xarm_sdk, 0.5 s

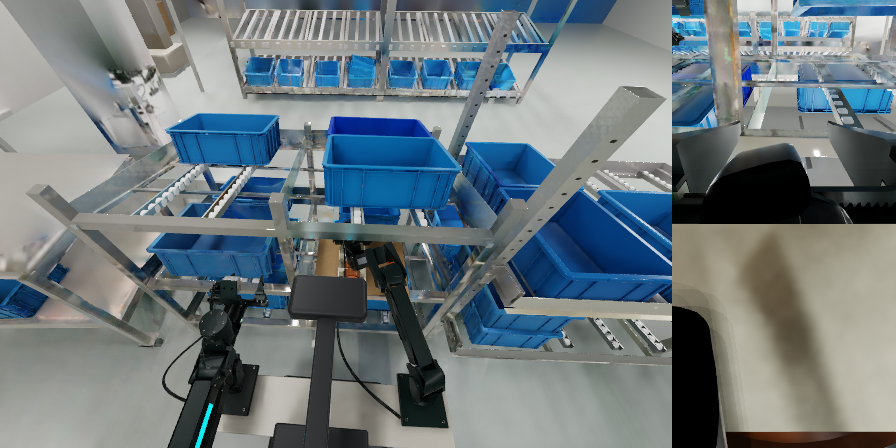R 619 -71 36, 92 -1 -39, 0 100 -1, 77. L 245 255 259, 100 -3 -9, 3 100 -1, 84. Camera -113 -30 951, 65 3 -76, 5 -100 0
right.set_servo_cartesian([619.4, -71.5, 36.1, -178.8, 67.2, -179.1])
right.set_gripper_position(784)
left.set_servo_cartesian([244.8, 255.0, 259.0, -174.5, 84.8, -176.4])
left.set_gripper_position(850)

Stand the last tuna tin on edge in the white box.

right.set_servo_cartesian([589.2, -74.7, 51.5, -177.8, 66.3, -177.7])
right.set_gripper_position(786)
left.set_servo_cartesian([244.8, 255.0, 259.1, -174.3, 84.9, -176.2])
